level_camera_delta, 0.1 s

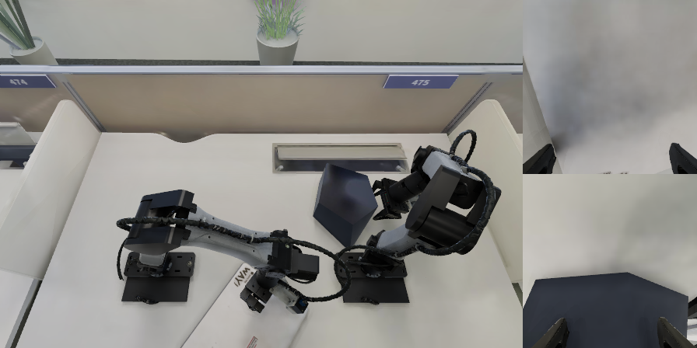R 349 769 344, -41 91 -2, 0 -2 -100, 73. L 0 790 101, -14 96 -25, -56 -29 -78, 93. Camera 831, 0 86 52, 100 0 0

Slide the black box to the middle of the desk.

R484500509501502501499 L499472531505493500500
